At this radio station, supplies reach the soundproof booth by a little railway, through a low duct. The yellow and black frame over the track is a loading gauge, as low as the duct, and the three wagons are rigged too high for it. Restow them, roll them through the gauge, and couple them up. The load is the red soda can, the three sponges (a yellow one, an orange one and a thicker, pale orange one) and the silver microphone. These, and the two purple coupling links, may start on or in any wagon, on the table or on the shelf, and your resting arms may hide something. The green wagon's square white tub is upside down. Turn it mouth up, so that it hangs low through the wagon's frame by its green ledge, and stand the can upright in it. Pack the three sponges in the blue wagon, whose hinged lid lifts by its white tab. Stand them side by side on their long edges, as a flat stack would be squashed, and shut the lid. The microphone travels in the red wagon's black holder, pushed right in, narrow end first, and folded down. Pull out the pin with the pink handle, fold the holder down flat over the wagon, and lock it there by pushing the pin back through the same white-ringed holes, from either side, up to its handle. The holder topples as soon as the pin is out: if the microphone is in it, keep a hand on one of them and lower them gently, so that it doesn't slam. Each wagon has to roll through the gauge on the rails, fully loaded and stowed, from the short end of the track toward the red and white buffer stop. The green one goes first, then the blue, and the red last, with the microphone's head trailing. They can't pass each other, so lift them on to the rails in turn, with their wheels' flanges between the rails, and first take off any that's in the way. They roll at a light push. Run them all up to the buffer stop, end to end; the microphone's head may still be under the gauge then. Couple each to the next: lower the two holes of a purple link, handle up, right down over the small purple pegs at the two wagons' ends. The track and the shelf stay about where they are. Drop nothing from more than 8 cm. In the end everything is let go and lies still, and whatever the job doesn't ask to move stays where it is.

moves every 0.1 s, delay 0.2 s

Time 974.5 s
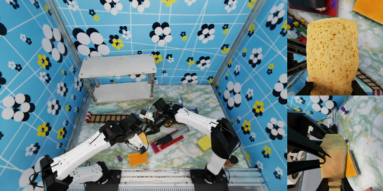C550 R497675327425547454506574567021 L486674331521587545422543454054

R500500501500500500490 L500501500500500500513
hold
R500501500499500500504
hold
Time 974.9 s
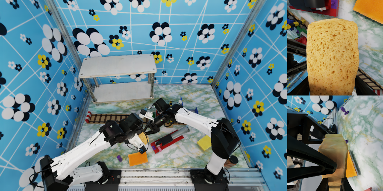C550 R497675327425547454505574567021 L486674331521587545422543454073

R500502499 L494504496498499503500
L489507493496499505500
R503504497497500497500 L485495487496497504500
R506507494495501494500 L482483482496495503500
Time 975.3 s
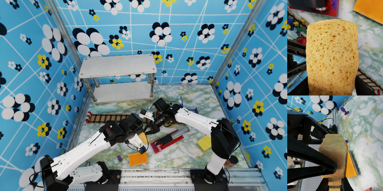C550 R497675327425547454505574567021 L486674331520587545422542453073

R521502493493504490500 L486469481497489498500
R536496493491508487500 L490460482497483493500
R550487496490513485500 L491485480492474493500
R559479497491515485500 L491512478486467495500
